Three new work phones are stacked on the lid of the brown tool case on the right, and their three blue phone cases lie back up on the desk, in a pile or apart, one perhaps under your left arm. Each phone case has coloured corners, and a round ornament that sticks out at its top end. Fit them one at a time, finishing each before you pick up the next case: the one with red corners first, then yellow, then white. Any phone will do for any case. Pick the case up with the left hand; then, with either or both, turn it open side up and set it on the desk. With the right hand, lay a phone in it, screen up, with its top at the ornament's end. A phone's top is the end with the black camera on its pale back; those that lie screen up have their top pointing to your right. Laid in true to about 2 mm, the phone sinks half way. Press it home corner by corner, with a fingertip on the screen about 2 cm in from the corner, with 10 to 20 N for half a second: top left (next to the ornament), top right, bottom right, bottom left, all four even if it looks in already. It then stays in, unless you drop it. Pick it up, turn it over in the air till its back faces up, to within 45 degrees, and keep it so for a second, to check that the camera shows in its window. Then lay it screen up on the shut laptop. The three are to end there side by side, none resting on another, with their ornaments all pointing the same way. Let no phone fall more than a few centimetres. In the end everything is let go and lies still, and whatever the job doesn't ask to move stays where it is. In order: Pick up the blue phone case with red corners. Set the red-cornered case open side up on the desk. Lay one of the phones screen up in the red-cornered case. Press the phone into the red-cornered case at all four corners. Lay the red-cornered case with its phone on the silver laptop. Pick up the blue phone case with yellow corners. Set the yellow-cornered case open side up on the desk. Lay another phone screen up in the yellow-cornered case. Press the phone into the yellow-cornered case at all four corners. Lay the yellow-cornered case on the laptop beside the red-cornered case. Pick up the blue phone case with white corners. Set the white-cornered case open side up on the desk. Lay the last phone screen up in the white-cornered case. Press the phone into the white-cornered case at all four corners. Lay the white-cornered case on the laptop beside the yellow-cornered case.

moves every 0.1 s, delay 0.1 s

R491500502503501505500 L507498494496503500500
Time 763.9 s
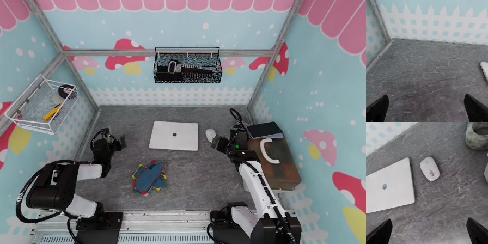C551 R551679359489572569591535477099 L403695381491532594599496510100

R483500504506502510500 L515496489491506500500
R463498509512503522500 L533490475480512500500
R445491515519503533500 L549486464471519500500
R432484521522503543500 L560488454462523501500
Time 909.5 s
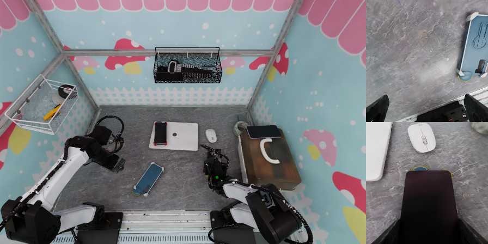C551 R545715350510564577599500488075 L418688333508599514590499457099

hold
R501499502
R501500502
R501501503
R501501504
R501502503
R500502502
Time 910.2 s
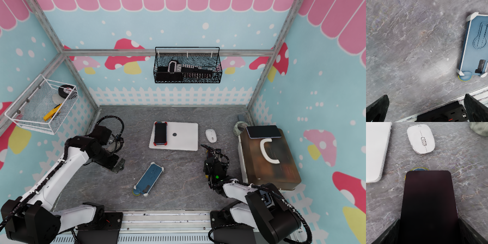C551 R546715351510563577599499487075 L418688333508599514590499457099

R499501502
R498501501
R499502501
R499501501
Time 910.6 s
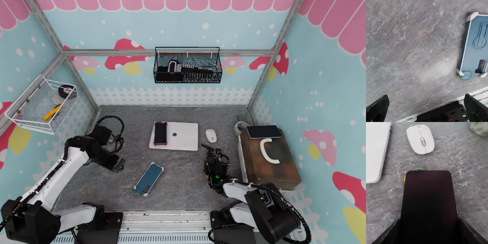C551 R546715351510563577599499488075 L418688333508599514590499457099

hold
hold
hold
R499499502
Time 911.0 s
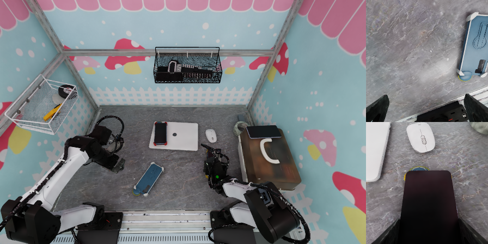C551 R545715351510564576599499488075 L418688333508599514590499457099

hold
R500499501
R499498501
R500497501
R500498501
R500498501
R500498501
R499498501
R500498501
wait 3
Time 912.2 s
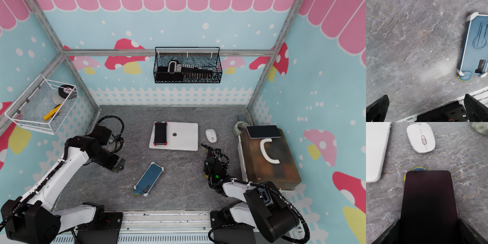C551 R545715351510564577599499488075 L418688333508599514590499457099

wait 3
R500501500
R500502500
R500504500
R500505500
R500508499
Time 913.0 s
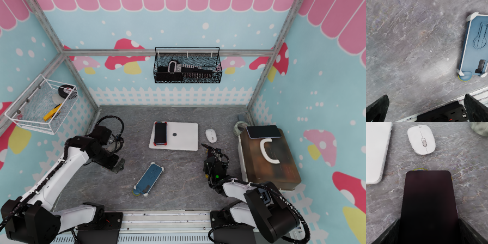C551 R545715352509562577599500488075 L418688333508599514590499457099

R501510498
R501510497
R502510496
R502509496
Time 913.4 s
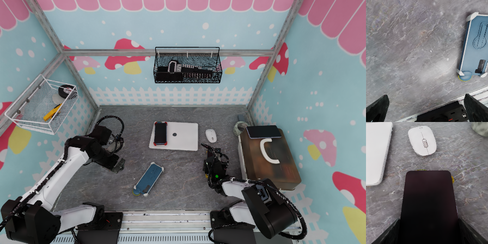C551 R545715352509562578599501488075 L418688333508599514590499457099

R502510495
R502510494
R503510493
R503509493
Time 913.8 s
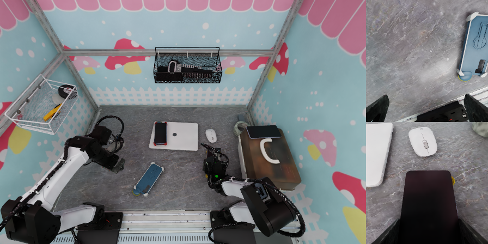C551 R545716353509562578599501488075 L418688333508599514590499457099

R502508494
R502508494
R502508494497500499490
R503508494497500498490
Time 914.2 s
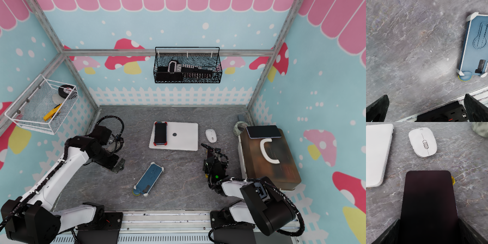C551 R545715353509561579599502488075 L418688333508599514590499457099

R503508494497500498490
R502508494496500498490
R503508494496500498490
R503508494496500498490
